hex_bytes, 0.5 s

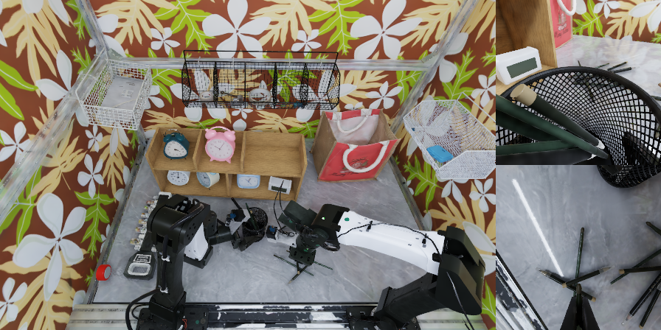R 154 780 292, -15 99 6, 36 0 93, 5. L 30 825 406, 92 19 35, 35 -1 -93, 83. Camera 872, 1 77 64, 100 -1 0

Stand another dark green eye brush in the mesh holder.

8838115BB7D69D2826FFF8008008008008008002C6
